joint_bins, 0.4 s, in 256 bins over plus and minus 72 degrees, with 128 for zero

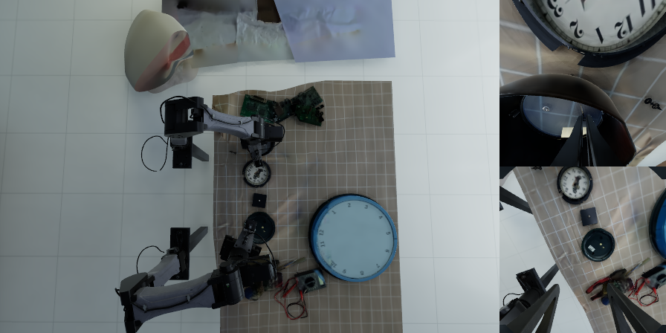R joints 12 86 86 -83 -11 -58, 266 -136 211, 7 23 -97, 94 -33 -1, 70. L joints 1 104 62 -49 1 77, 300 237 17, -3 0 -100, -97 -23 3, 7. Camera 291 49 1027, 0 8 -100, 100 0 0

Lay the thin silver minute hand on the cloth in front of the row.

128 128 128 128 128 128 193 126 119 140 107 128 127 0
